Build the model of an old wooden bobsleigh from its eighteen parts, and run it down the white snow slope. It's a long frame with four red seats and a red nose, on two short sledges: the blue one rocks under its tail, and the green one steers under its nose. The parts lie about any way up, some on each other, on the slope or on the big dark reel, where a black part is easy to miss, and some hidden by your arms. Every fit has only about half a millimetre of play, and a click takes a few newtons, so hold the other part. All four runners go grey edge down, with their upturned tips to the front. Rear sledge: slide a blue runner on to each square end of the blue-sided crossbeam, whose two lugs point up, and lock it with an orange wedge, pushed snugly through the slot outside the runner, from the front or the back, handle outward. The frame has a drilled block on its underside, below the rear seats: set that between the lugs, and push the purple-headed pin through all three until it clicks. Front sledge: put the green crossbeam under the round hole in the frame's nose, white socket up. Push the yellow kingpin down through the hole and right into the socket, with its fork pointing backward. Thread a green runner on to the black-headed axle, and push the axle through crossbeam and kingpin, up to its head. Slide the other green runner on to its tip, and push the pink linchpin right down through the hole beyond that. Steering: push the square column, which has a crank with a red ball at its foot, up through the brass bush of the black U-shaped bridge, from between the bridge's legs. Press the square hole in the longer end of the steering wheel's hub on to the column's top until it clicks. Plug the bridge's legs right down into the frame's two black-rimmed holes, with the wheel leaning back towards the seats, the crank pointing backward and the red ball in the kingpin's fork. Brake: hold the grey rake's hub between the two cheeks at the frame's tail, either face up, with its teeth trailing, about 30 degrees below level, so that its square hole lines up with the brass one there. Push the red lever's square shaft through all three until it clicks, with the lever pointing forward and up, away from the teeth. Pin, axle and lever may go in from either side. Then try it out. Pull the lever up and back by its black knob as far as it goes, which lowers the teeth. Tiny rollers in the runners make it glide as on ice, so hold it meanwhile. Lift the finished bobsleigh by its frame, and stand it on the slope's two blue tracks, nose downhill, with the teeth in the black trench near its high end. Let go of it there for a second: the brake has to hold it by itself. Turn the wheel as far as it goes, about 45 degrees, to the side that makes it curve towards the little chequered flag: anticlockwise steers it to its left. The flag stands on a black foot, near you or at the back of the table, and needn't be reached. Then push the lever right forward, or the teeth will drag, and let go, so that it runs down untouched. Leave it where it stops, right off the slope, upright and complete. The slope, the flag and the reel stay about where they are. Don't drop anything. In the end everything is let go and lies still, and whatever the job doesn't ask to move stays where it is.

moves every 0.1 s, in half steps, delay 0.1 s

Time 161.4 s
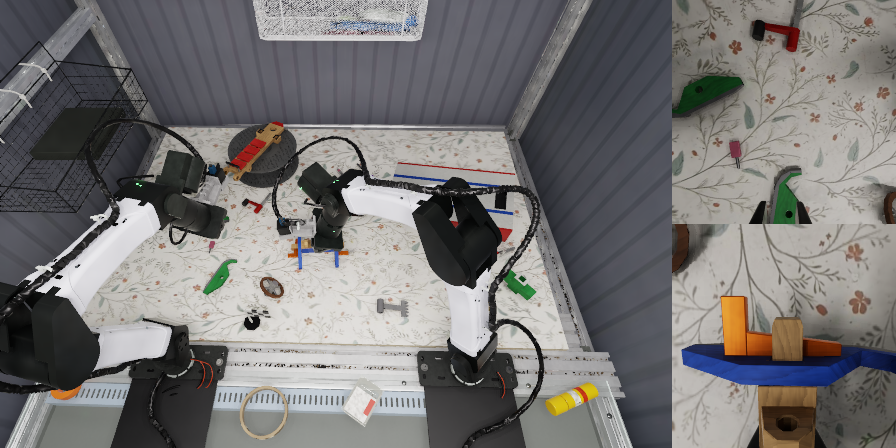C556 R486697364471596502493496600022 L430675368512590541596500471017

R521514483492504490490
R512502491496504496490
R504498498
hold
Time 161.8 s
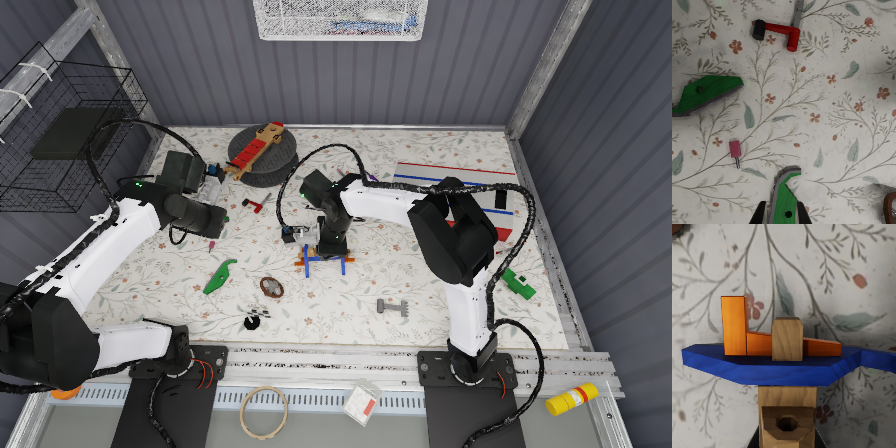C556 R490700361477597498494501600022 L430675368512590541596500472017

hold
R500496502
R500496502
hold
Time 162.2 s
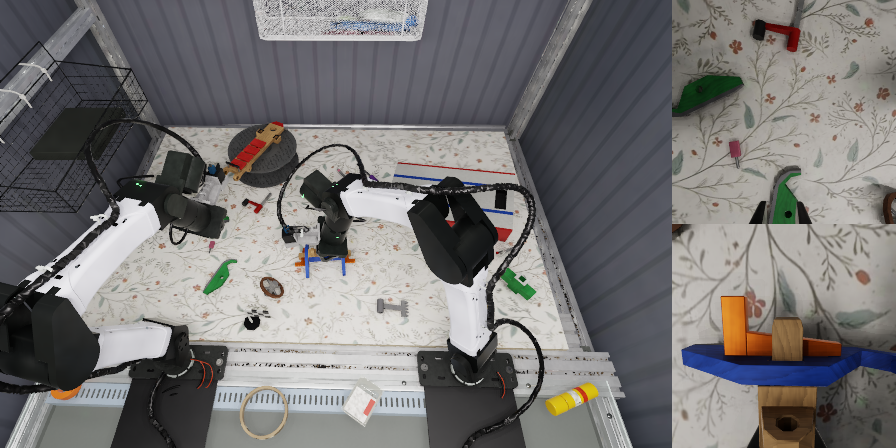C556 R490700361477597497495502600022 L430675368512590541596500472017

hold
R498496500
R498496500
R498496502
R498502502
R496508502
R496510502
R494514504
R492516506
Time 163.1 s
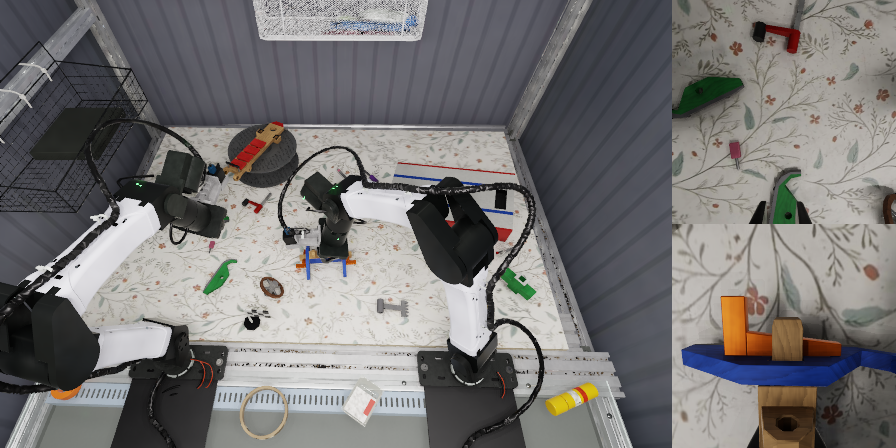C556 R490701360477597497495502600022 L431675368512590541596500472017

R494514504
R494512504
R496512504
R496510502
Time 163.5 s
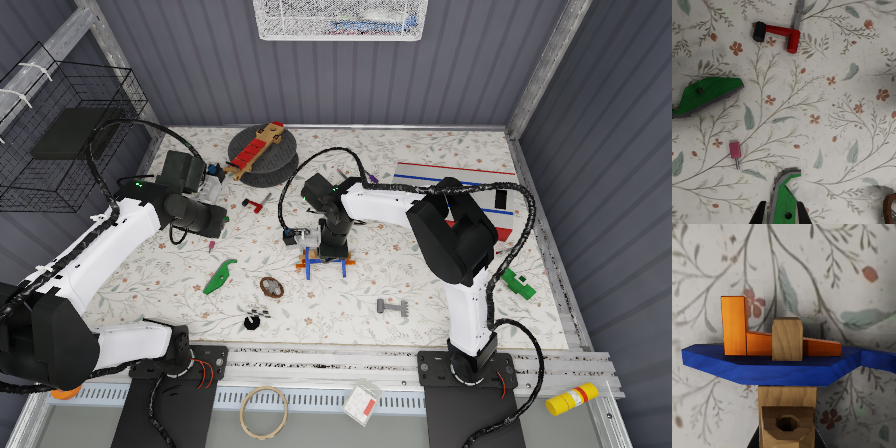C556 R490702361476597498495501600022 L431675368512590541596500472017

R496512502
R496510502
R498510502
R498510500
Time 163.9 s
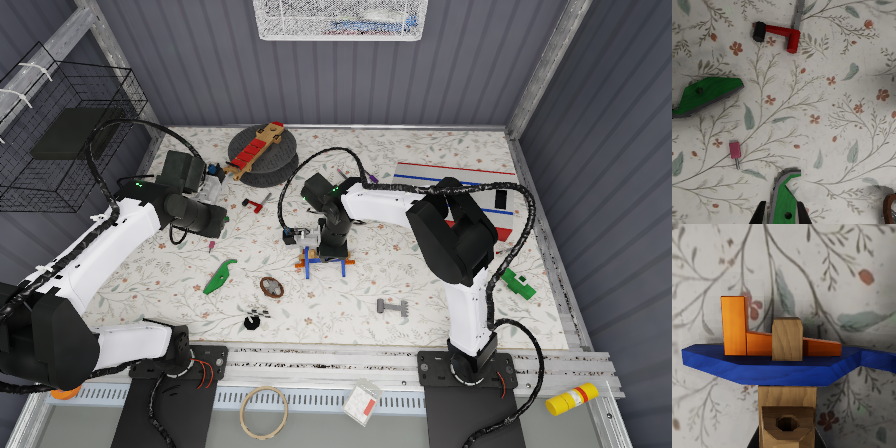C556 R490702361476597498495500600022 L431675368512590541596500472017

R498508500
R500504500
hold
hold
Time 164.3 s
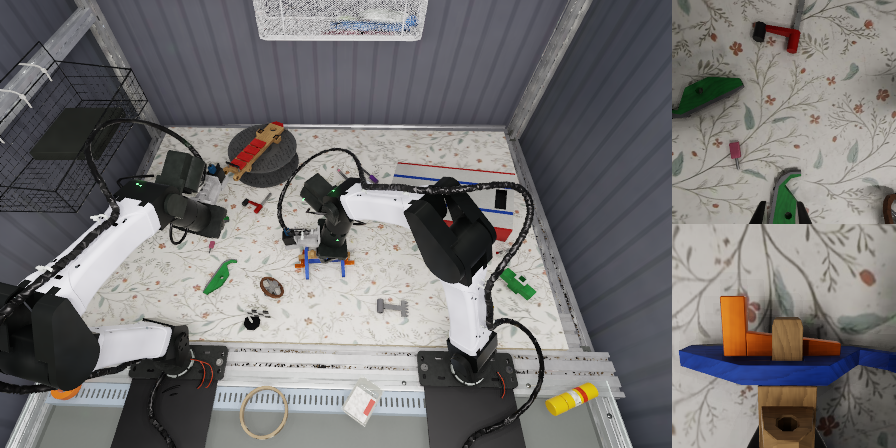C556 R490703361476597498494501600022 L431675368512590541596500472017

R500504498
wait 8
R502502498500500498523
R502502500500500498523
R502502500500500498519
R500490502
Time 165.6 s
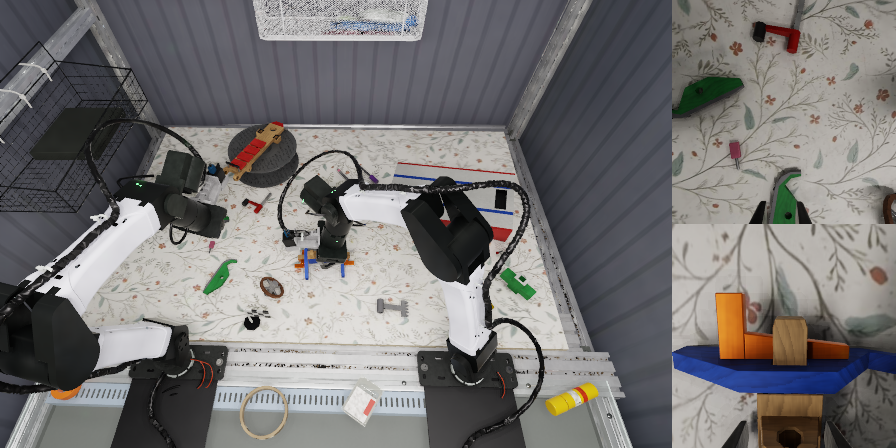C556 R490704361477597497494502600043 L431675368512590541596500472017

R498486504
R498486504
R498486504
R498486504
R498486506
R498486504
R496488504
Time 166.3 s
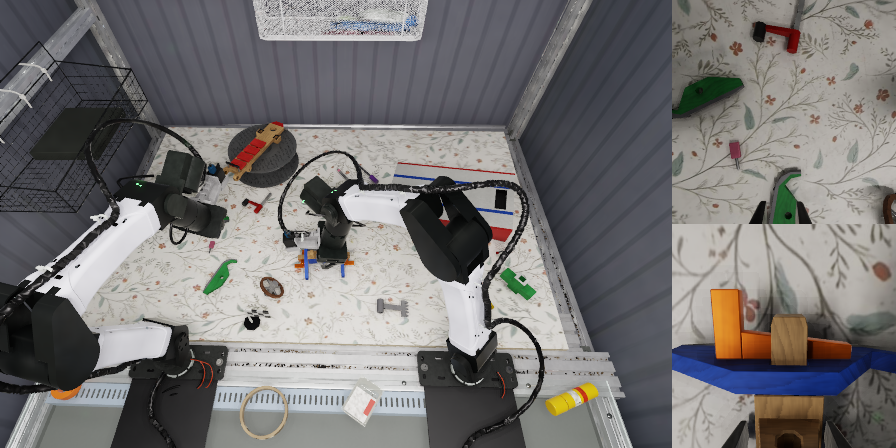C556 R490705361477597497495502600043 L431675368512590541596500472017

R496490502
R498494500
R498498500
hold
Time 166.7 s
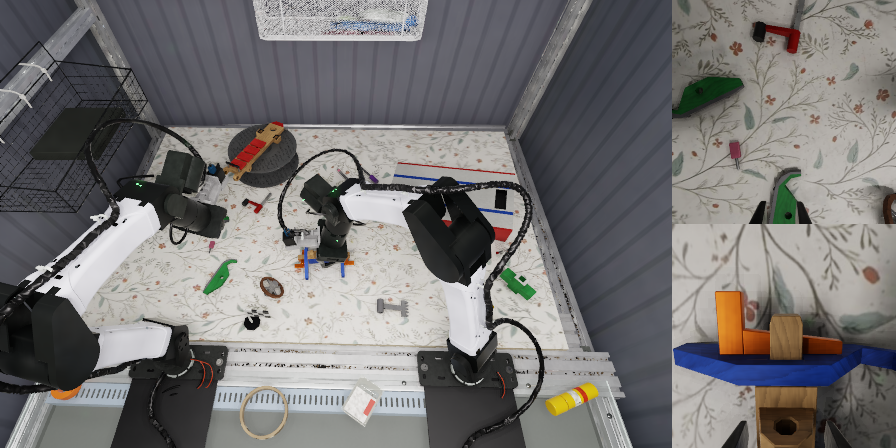C556 R490704361477597498495501600043 L431675368512590541596500472017

hold
hold
R504486502500500500505
R508470504500500500505
R514446507500502502500
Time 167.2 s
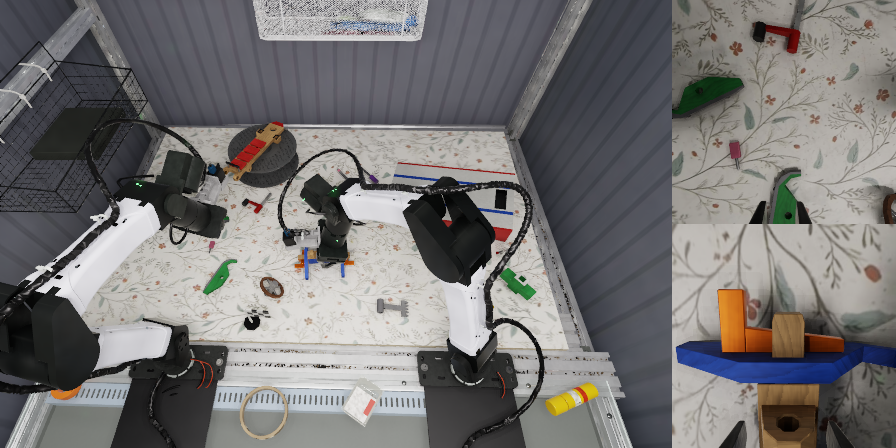C556 R490703361477597498495501600047 L431675368512590541596500472017

R520428507500506502500
R541430516500516500500
R557442519500526498500
R573462523498536496500
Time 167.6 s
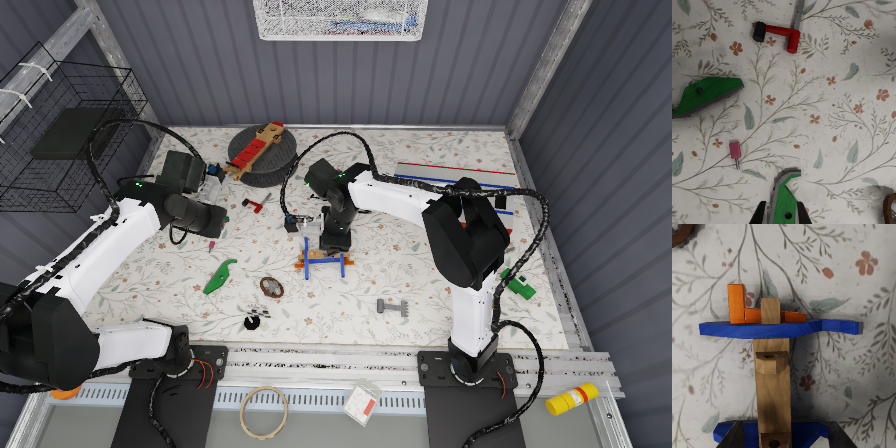C556 R493692364475597501499499600048 L431675368512590541596500472017

R583474526498544494500
R565490517496534494500
R571498511496536494500
R577502511496540494500
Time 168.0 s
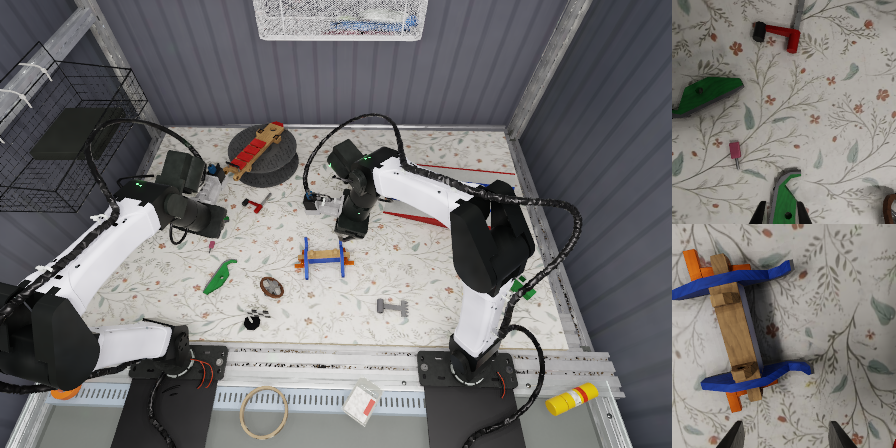C556 R503684369475596508517497598048 L431675368512590541596500472017

R564506505496534494500
R571500511498538496500
R575500511500542496500
R562508503498534496500
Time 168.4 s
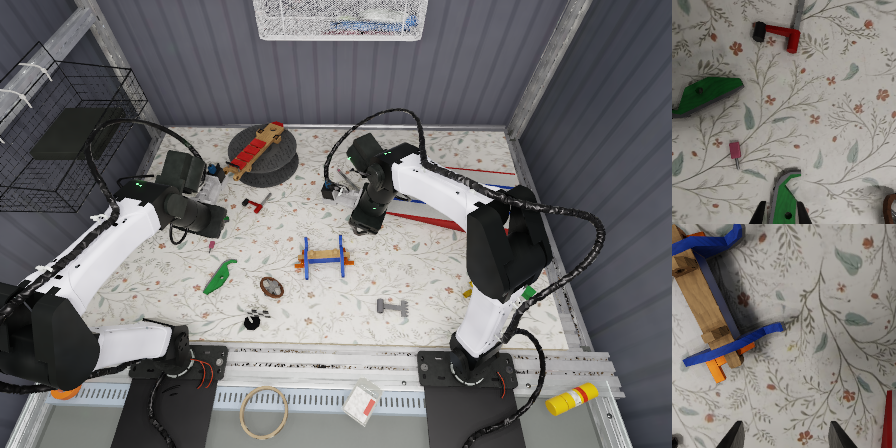C556 R513682372477597512534496594048 L431675368512590541596500472017

R570504507500540496500
R574504507500542498500
R586504504500550498500
R594500506502554498500
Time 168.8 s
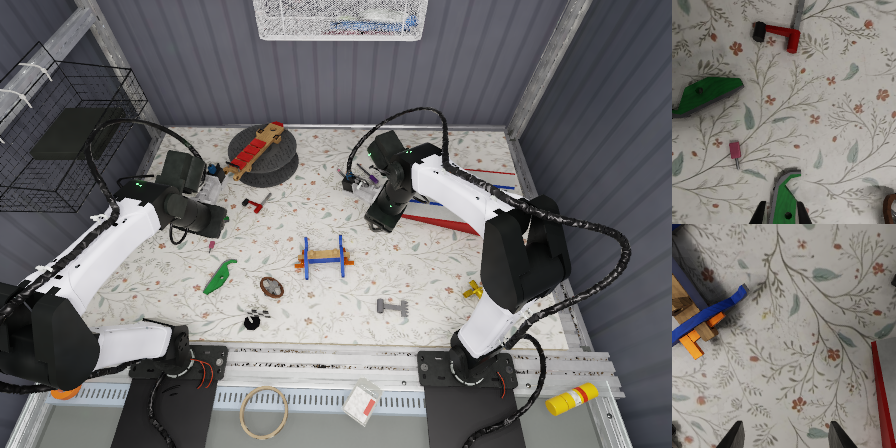C556 R522680373480597517549495587048 L431675368512590541596500472017

R590500500502554500500
R588504498502554500500
R588508494500554500500
R586508492502554500500
